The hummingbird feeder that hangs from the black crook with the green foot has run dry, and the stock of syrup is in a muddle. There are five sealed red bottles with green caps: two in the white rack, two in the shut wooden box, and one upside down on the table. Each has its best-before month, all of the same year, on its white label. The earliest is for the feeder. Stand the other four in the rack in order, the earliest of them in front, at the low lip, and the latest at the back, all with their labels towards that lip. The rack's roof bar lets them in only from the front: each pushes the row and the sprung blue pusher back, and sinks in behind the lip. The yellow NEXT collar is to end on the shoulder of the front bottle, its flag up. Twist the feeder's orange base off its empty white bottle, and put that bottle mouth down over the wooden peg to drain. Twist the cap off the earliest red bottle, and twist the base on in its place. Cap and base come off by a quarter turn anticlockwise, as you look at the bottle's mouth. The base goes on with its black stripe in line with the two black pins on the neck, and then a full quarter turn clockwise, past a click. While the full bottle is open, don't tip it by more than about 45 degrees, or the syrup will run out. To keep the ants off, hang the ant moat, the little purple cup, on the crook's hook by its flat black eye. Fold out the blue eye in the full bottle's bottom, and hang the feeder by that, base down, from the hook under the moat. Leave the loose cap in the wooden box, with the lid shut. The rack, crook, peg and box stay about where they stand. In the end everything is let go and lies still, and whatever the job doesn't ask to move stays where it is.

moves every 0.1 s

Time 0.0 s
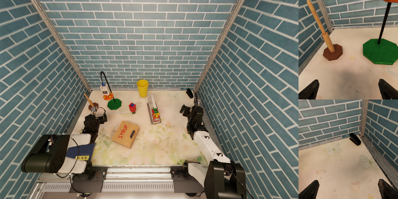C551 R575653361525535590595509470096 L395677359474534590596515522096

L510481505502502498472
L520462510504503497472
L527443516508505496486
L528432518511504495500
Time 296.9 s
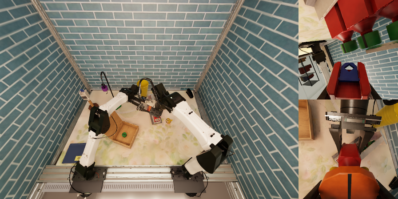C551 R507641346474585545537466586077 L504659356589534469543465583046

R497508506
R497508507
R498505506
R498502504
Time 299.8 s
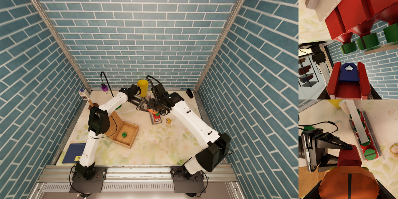C551 R506642349475585546591537481077 L503659357589535470542465584046

R498500499494520511490 L501499498
R498500500497511506490 L501499498
R499500500498506503490 L502499498
R498500500499503502490 L502499498
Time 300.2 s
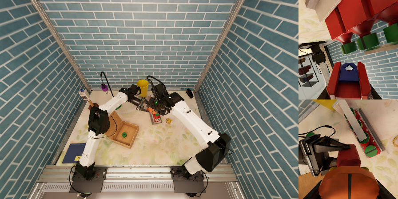C551 R506642350475585546586541470077 L503659357589535470542465584046

R498500500499503502490 L501499498
R499500500499503502490 L501499498
R499500500499503501490 L501499499
R499500500499503501519 L502499499
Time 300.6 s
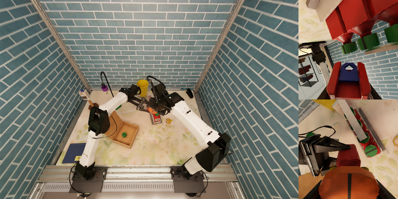C551 R506642350475585546586542470080 L503659356589535469542466584046

R499500500499503501519 L502499499
R500500500499502501514
R503497495 L496502506
R503495496 L494503509501498502490
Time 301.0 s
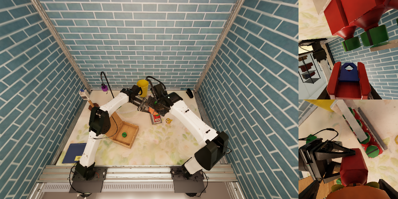C551 R505643351475585546584543466095 L505658354588533466544466583046

R502495496 L494503509501498502490
R502495496 L495504507501498502490
R502495496 L495509505499498503490
R503496496 L495511504498498503490
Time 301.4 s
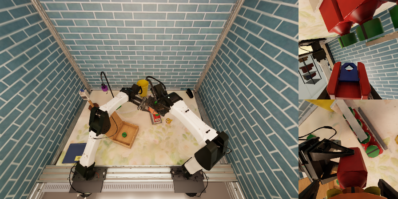C551 R505643351475585546584543466095 L505656354589532467544463582046

R503495496 L495511504498498503490
R502496497 L496511503498498503490
R501497498 L498510502499499503490
L500507501
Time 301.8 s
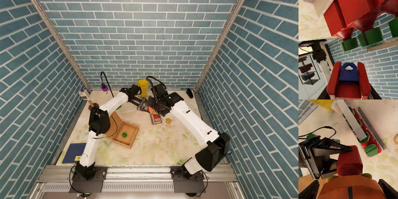C551 R506643350475585546584543467095 L504658355589533468543465583046

L501502500
hold
L501496499
L501496499
L501496499
L501496499
L501496499
L501496499
L501496499
L501496499
L500496500
L500496500
L500496500
L500496500
L500497500
L500497500
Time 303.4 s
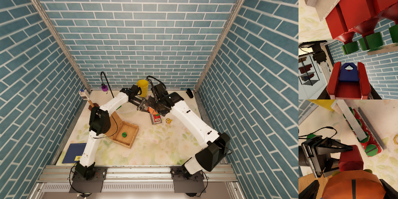C551 R506642350475585546584543467095 L504659355588535468544466583046

L500498500
L500497500
R503488492 L500498500
R506476483 L500498500
R507472480
R512470472498499503500
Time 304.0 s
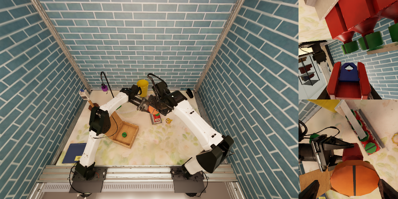C551 R507635347474584547584544468095 L504659355588534468544466583046

R516473467495499506500
R514482469493499506500
R512485464490498510500 L489490495505497498490
R509488460487497514500 L478482490511493495490
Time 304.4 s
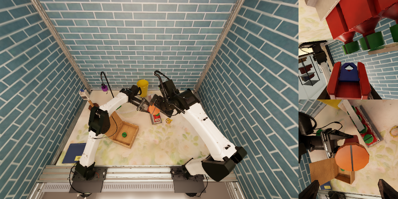C551 R511626338466583544580550468095 L503660353588535468543466583046

R506492463487497513500 L477479490512493495490
R501487465487495517500 L476464492517491491490
R496483467486493520500 L477460493519490489490
R493482474485492522500 L475467485516489489490
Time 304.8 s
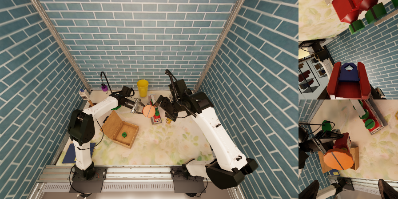C551 R513621331454580537573558465095 L495651347592532478536455582046

R489481478485491522500 L478466488516489488490
R488487483488491517500 L486473498514491490490
R486486487487491518465 L488472501514491489490
R485485491486491520465 L487471500514491488490
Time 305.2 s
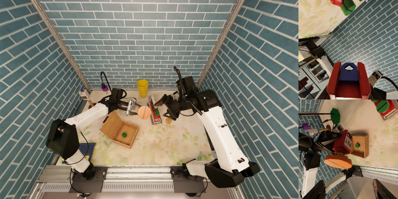C551 R511613327435572527561569462070 L489641340597524490522441577046

R483481499485491523481 L489481500528496490490
R481478502486490525500 L494484505544502491490
R478476509486489526500 L499490510557506493490
R476475515486489527500 L499500510563508495490
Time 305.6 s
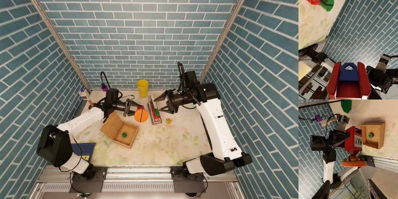C551 R508606330420557516547578458061 L487636339598518494518416551046

R475476522487489526500 L499503508564508496490
R475477526487489526500 L499504508564508496490
R480482521490491521500 L498504508551506497490
R479487524491492518500 L498504508548505497490
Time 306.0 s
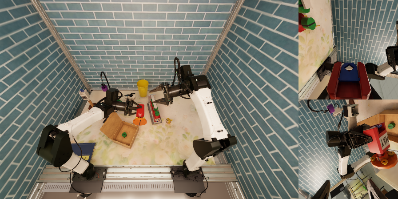C551 R502600338409542505535582454061 L487636340598517494517402505046

R476491527491492516500 L498504508548505497490
R475493531492493515500 L498504508546505497490
R482498523493494511500 L498505508553506497490
R488500510494495507500 L498505508559507497490
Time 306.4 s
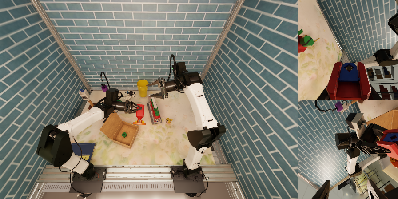C551 R497599348405531500527583451061 L487636340598517493513408464046

R492498501496496505500 L494491503551502493490
R494497497497497504500 L490478499540496489490
R494500498497497503500 L488466498531493485490
R495501498497497503500 L490454501528491482490
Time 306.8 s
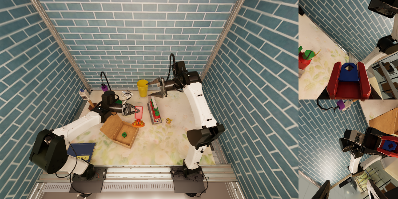C551 R496597348404528499525583451061 L485632338599510496505428430046

R496502498497497502500 L494460506521492485490
R497504500497498502500 L499466507517493485490
R498505501 L503471508514493485490
R499506502 L504477507511494486490
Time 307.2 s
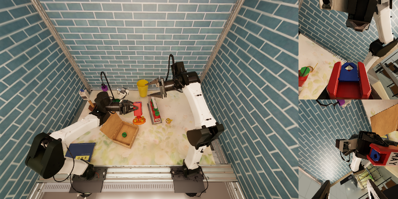C551 R495597348404526496524583449061 L484622337600497498497439421046

R500503502 L504480510510494488490
R500502502 L505484512508494490490
R500502502 L506489515506494491490
L505491516505494492490
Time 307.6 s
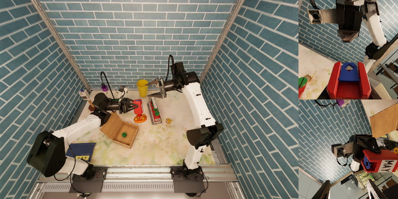C551 R495598348404526496524582449061 L485617337600491498493444417046

L505490516505494492490
L505487516505493492490
L505484516506493492490
L505485515505493492490
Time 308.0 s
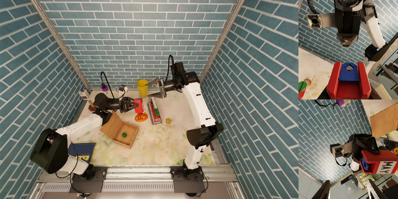C551 R495598348404526496524582449061 L486615338599488497491447416046

L504489515504493493490
L503493514503493494490
L502495514503493495490
L502495514502493495490
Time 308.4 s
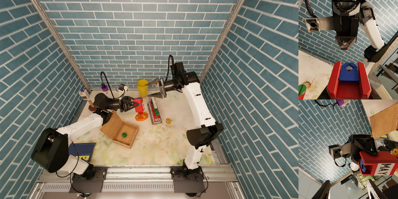C551 R495598348404526496524582449061 L486614339599486497490448415046

L502495514502493495490
L502495512502494496490
L501495509502495497490
L500494505502496498490
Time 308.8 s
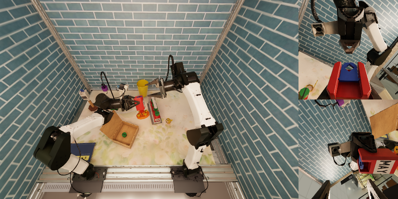C551 R495598348404526496524582449061 L487614342599483502493449415046

L500496503502498498490
hold
hold
hold
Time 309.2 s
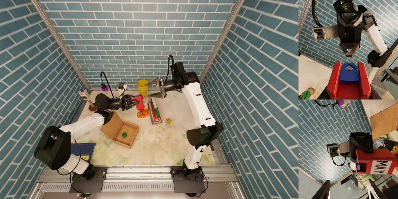C551 R495598348404526496524582449061 L487613342598482503493451413046

hold
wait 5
R495501500
R489503500
R484505499499500500500
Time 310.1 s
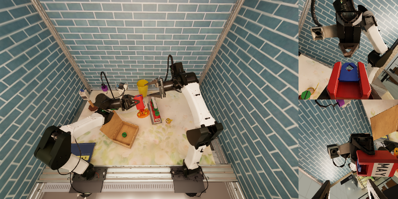C551 R493600349404526495525582448061 L487613342598482503493450414046

R483504497
R487497495
R494490494
R499488493503501501500
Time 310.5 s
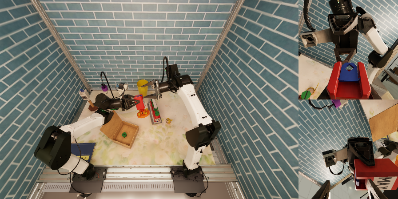C551 R489602350404526494525581447061 L487613342598482503493450414046

R501489493
R501491493
R501491493
R501491493
R498492493
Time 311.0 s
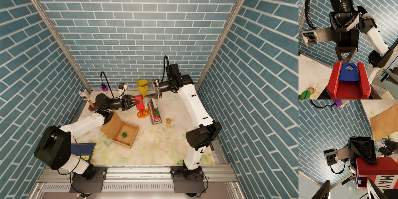C551 R489601349404526495525581447061 L487613342598482503493450414046

R494495494
R493500496
R491504499
R491506502
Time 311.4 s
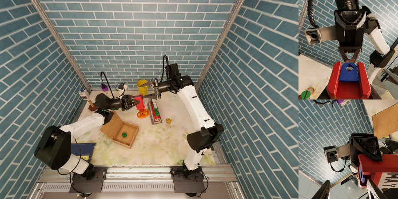C551 R487600348403526495525582448061 L487613342598482502493450414046

R492505502
R495502501
R498501501
hold
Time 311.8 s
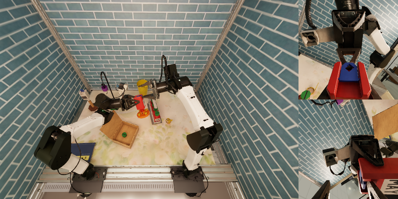C551 R486601348403526495525582448061 L487613342598482502493450414046

hold
hold
R499501500499500500464
R499501500500500500464
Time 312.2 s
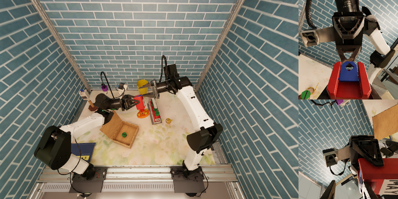C551 R486601348403526495524582448034 L487613342598482502493450414046

R499500499500500500481
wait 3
R499499500
R498498501
R495498501
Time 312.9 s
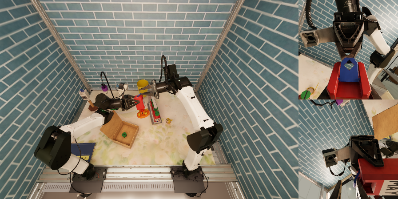C551 R486601348404526495525582448025 L487613342598482502493450414046

R493497502
R491497503
R491497503
R491497504
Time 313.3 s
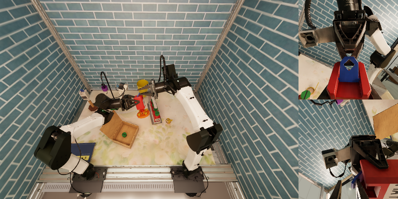C551 R484601348404526495525582448025 L487613342598482502493450414046

R490498504
R491499504
R493499503
R496500504
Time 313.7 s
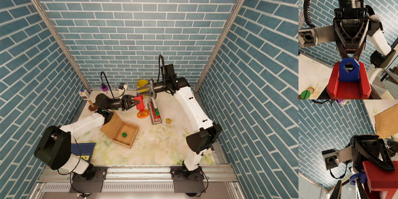C551 R482600347404526495525582448025 L487613342598482502493450414046

R497500505
R507499506
R514498507
R520499507
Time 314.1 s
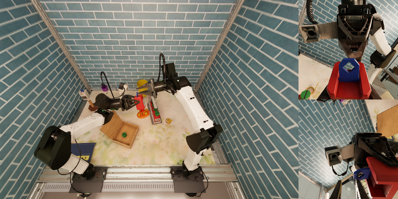C551 R483597347403525496524583450025 L487613342598482502493450414046

R518505507
R516509506496499500500
R513510504495499500500
R512508503496499500500
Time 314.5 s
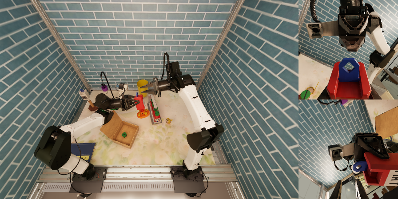C551 R488597348403526497524583450025 L487613342598482502493450414046

R512507503496499500500
R511505503497498500500
R511504503497498500500
R511506504497498500500
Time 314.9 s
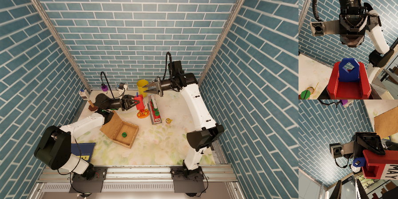C551 R491596348403526497524584451025 L487613342598482502493450414046

R509509503496499500500
R506509503495499500500
R503508503495498501500
R503508503496498501500
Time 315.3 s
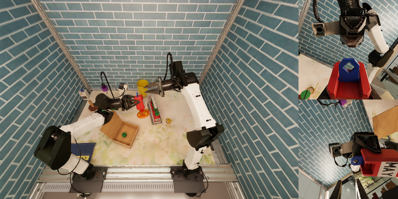C551 R492596348404526497524583450025 L487613342598482502493450414046

R503507504496499501500
R502507505496499501500
R502506504497499501500
R501505503
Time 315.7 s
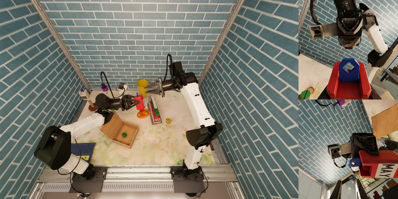C551 R493598349403526495524582448025 L487613342598482502493450414046

hold
R500498499
R500497499
R500498499
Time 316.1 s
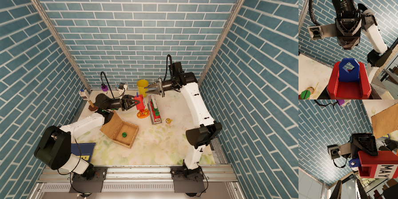C551 R493598349403525495524582448025 L487613342598482502493450414046

hold
hold
hold
R505505499503501495540 L492487499499496501490
R510511498506502491540 L485474498499492501490
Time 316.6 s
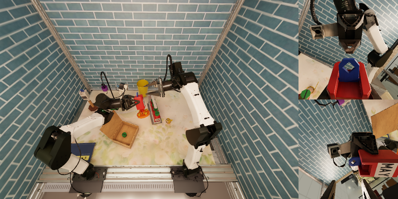C551 R493598348404526495525583450054 L487613343598483504494448415046

R514516499509502488523 L477461496499489502490
R513519500507503488500 L478458493503490501490
R514524501507503486500 L474456494504488501490
R515526500508503485500 L472463497502487502490
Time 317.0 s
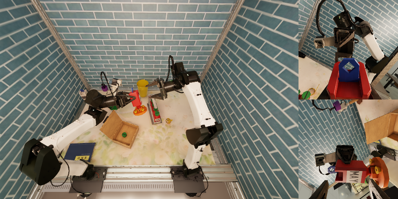C551 R497601348406535499532584456066 L481601340598483513502449414046

R517528499509503483500 L470466498500486504490
R514522498507502486500 L476474498501489503490
R516520495509502486500 L473473497502487504490
R518519494512502485500 L469475498502485505490
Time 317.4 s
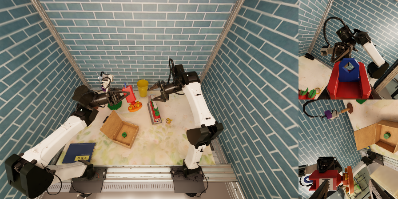C551 R500609348411546502542582461066 L474592340596486525514449415046

R520521493513503484500 L465473500502483505490
R523522496516503482500 L460471499504481506490
R524525498518503481500 L458474498505481507490
R521521501517502484500 L464482499504484507490
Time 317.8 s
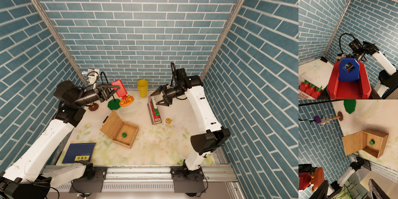C551 R505615346418557508552579468066 L464584341591489540531452418046

R520524502518502482500 L463490502503483509490
R520526503521502481500 L460496504503481510490
R516521503517502484500 L468499502503485509490
R518520505519502483500 L466502502504484510490
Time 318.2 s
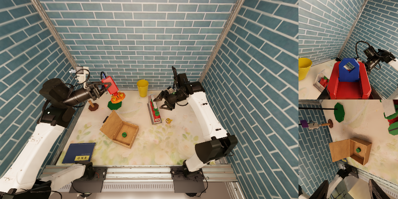C551 R511624344429568518565573478066 L451583345581496559551456426046

R518521507521502482500 L465504502505484511490
R515520504517502485500 L470502501505487510490
R515517504516502485500 L472508502504488510490
R515515507516503486500 L475515503503489510490
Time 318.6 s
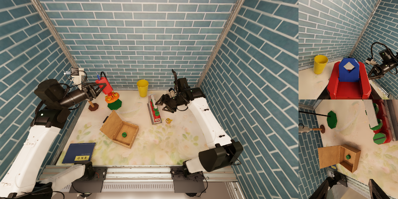C551 R514631344438574526573567486066 L442586347572502569564460434046

R517519505516503485500 L472522505502488511490
R514514505513503488500 L478520503501491509490
R515514506514503487500 L478524505501491510490
R515516506516503486500 L476526506502490511490
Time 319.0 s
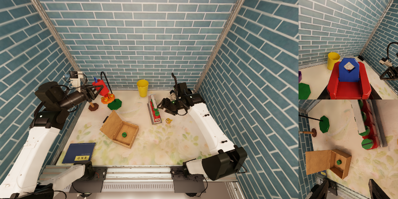C551 R519638343448578535581558491066 L434594351561510578576467445046

R517520504516503485500 L473529507502489512490
R518520504517503484500 L472531508503489513490
R519518508518503484500 L473530509504489513490
R519519508518504484500 L474529509505490513490
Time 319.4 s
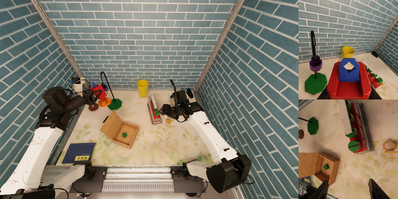C551 R523647342459580543588547496066 L425607355549520585586473457046

R519518509517504485500 L476526509505491513490
R519517509517504485500 L478524510506492512490
R519516509518504485500 L480524511506492512490
R515510509516504488500 L484517509506495510490
